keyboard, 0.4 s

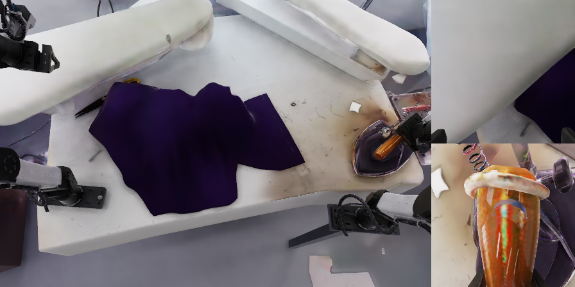R 585 776 389, 1 94 35, 63 27 -73, 35. L -465 579 506, 3 88 48, 99 2 -10, 94. Camera 899, 1 91 42, 100 -1 0

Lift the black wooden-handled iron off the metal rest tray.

R> s1 x35
